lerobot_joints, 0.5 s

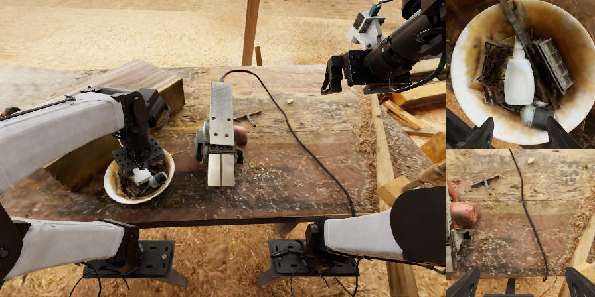R joints -13 76 98 -83 -6 -12, 276 -275 318, 49 0 -87, 0 -100 0, 95. L joints -13 74 51 -65 -15 -54, 210 225 106, 10 25 -96, 66 -74 -12, 58. Camera -85 1 561, 63 -1 -78, -1 -100 1
{"right_j1.pos": -12.7, "right_j2.pos": 76.1, "right_j3.pos": 97.7, "right_j4.pos": -83.0, "right_j5.pos": -6.1, "right_j6.pos": -11.9, "right_grip.pos": 100, "left_j1.pos": -13.3, "left_j2.pos": 73.7, "left_j3.pos": 51.2, "left_j4.pos": -65.3, "left_j5.pos": -15.2, "left_j6.pos": -54.4, "left_grip.pos": 62}

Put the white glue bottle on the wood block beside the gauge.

{"right_j1.pos": -12.7, "right_j2.pos": 76.1, "right_j3.pos": 97.7, "right_j4.pos": -83.0, "right_j5.pos": -6.1, "right_j6.pos": -11.9, "right_grip.pos": 100, "left_j1.pos": -13.5, "left_j2.pos": 74.6, "left_j3.pos": 51.2, "left_j4.pos": -65.4, "left_j5.pos": -16.6, "left_j6.pos": -55.3, "left_grip.pos": 61}
